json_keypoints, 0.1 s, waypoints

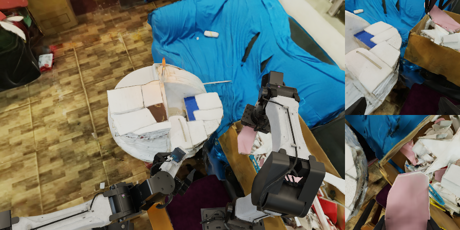R 299 -326 312, 10 -4 -99, -46 -89 -1, 44. L 170 -63 339, 61 -60 -52, -69 -72 2, 86. Camera -10 -32 1044, 45 -1 -89, -5 -100 -1
{"right": {"points": [286.8, -321.2, 431.1, 313.4, -297.8, 312.0, 283.7, -354.7, 311.5]}, "left": {"points": [96.9, 9.0, 401.0, 133.4, -101.4, 340.2, 206.9, -24.7, 337.8]}}

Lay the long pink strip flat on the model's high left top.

{"right": {"points": [278.4, -244.0, 452.6, 296.2, -251.4, 333.7, 280.4, -263.7, 333.8]}, "left": {"points": [123.0, -40.3, 371.3, 151.3, -161.0, 328.8, 234.0, -95.8, 329.2]}}
